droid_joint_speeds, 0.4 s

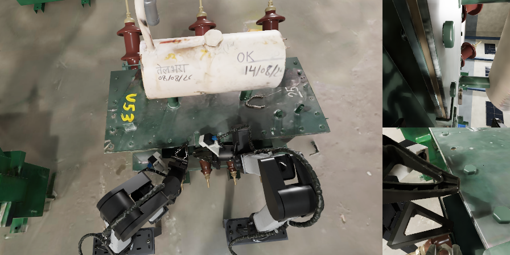R joints 5 101 30 20 -65 -37, 280 -52 6, 18 93 -33, 94 -25 -21, 15. L joints -51 115 16 85 -27 -96, 291 -7 8, 90 -38 -21, 20 -9 98, 72. Camera 58 -22 803, 38 -2 -92, -10 -100 -1

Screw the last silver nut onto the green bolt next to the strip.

[0.00, 0.00, 0.00, 0.00, 0.00, 0.00, 0.89, 0.00, 0.00, 0.00, 0.00, 0.00, 0.00, 0.23]
